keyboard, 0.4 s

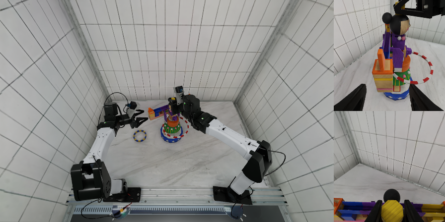R 38 543 545, -45 25 86, 89 2 46, 29. L -129 606 483, 85 25 47, 48 3 -88, 55. Camera 893, 0 76 65, 100 0 0

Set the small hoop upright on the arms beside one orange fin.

R> d1 r10 s1 z35 L> a37 f21 w19 k4 q3 j5 x25
